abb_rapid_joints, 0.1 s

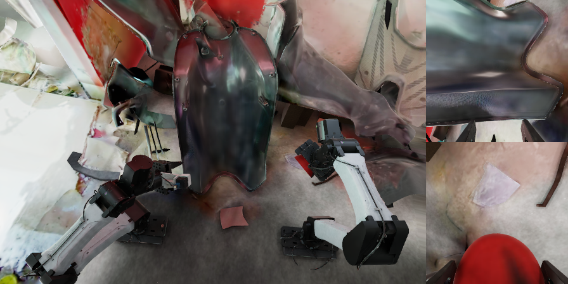R joints 5 66 57 -63 0 53, 235 -289 155, 29 2 -96, -71 -67 -23, 90. L joints -36 19 30 -41 10 57, 151 164 195, 58 -64 -50, -73 -13 -68, 48. Camera -198 40 990, 51 2 -86, 8 -100 2
T_ROB_R: MoveAbsJ [5.5,66.2,56.6,-63.5,0.5,53.3], vmax, fine, tool0;
T_ROB_R: g_MoveTo 89.8;
T_ROB_L: MoveAbsJ [-36.2,19.0,29.6,-41.1,9.7,56.8], vmax, fine, tool0;
T_ROB_L: g_MoveTo 47.7;

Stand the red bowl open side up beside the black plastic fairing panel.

T_ROB_R: MoveAbsJ [4.0,67.6,59.3,-68.9,-8.9,53.9], vmax, fine, tool0;
T_ROB_R: g_MoveTo 86.8;
T_ROB_L: MoveAbsJ [-47.0,19.8,24.7,-28.8,1.0,55.4], vmax, fine, tool0;
T_ROB_L: g_MoveTo 47.8;
